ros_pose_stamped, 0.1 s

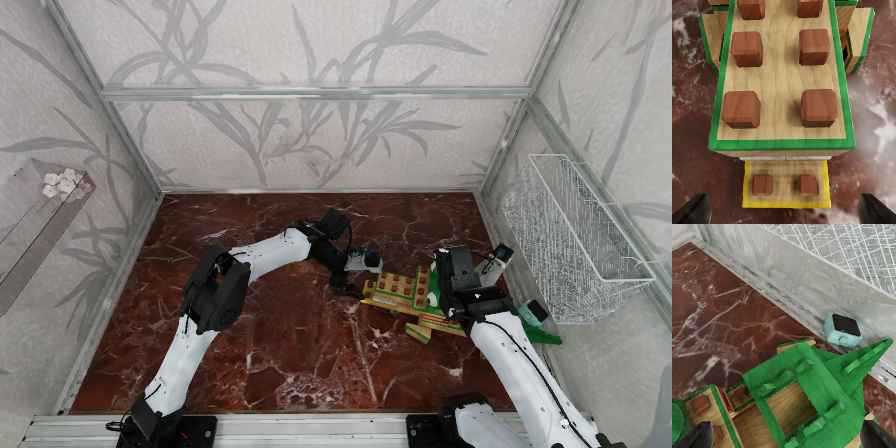R 251 -376 204, 52 -59 -61, -74 -67 1, 81. L 342 -130 70, -18 -70 -69, -96 28 -3, 84. Camera -130 -57 876, 64 0 -77, 0 -100 -1
right_pose: {position: {x: 0.2512, y: -0.3762, z: 0.2041}, orientation: {x: 0.823, y: -0.361, z: 0.399, w: 0.183}}
right_gripper: {position: 0.0810}
left_pose: {position: {x: 0.3418, y: -0.1303, z: 0.0696}, orientation: {x: 0.550, y: -0.738, z: 0.246, w: 0.304}}
left_gripper: {position: 0.0836}

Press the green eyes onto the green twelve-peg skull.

right_gripper: {position: 0.0801}
left_pose: {position: {x: 0.3427, y: -0.1361, z: 0.0422}, orientation: {x: 0.557, y: -0.736, z: 0.234, w: 0.304}}
left_gripper: {position: 0.0839}
